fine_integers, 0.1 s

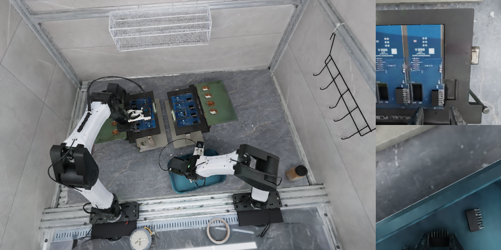R 183 -69 19, 46 -15 -88, -27 -96 2, 19. L 340 204 156, 8 -26 -96, -99 -14 -5, 27. Camera -112 -12 973, 47 -2 -88, -8 -100 -1
18333,-6882,1863,29333,-4033,7453,1886,34007,20390,15550,22427,-19608,3544,2654

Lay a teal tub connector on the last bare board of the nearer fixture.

17531,-7591,4932,29474,-3246,6919,1246,34010,20405,15547,22434,-19613,3538,2682
